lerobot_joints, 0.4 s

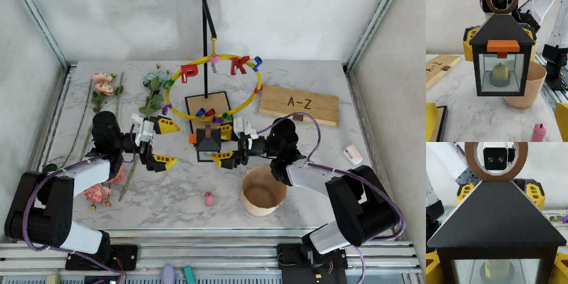R joints 27 86 34 52 -64 1, 253 -22 221, 2 100 0, 100 -2 -2, 62. L joints -9 84 33 45 81 5, 260 88 216, -3 -100 0, -100 3 2, 92. Camera -158 -9 950, 50 -1 -87, -1 -100 1
{"right_j1.pos": 26.5, "right_j2.pos": 86.0, "right_j3.pos": 34.2, "right_j4.pos": 51.9, "right_j5.pos": -63.9, "right_j6.pos": 0.9, "right_grip.pos": 66, "left_j1.pos": -9.1, "left_j2.pos": 84.3, "left_j3.pos": 33.5, "left_j4.pos": 44.8, "left_j5.pos": 81.0, "left_j6.pos": 5.0, "left_grip.pos": 98}

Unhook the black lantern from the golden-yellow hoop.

{"right_j1.pos": 26.0, "right_j2.pos": 86.2, "right_j3.pos": 35.0, "right_j4.pos": 51.2, "right_j5.pos": -64.5, "right_j6.pos": 1.5, "right_grip.pos": 22, "left_j1.pos": -9.1, "left_j2.pos": 84.3, "left_j3.pos": 33.5, "left_j4.pos": 44.8, "left_j5.pos": 81.0, "left_j6.pos": 5.0, "left_grip.pos": 99}
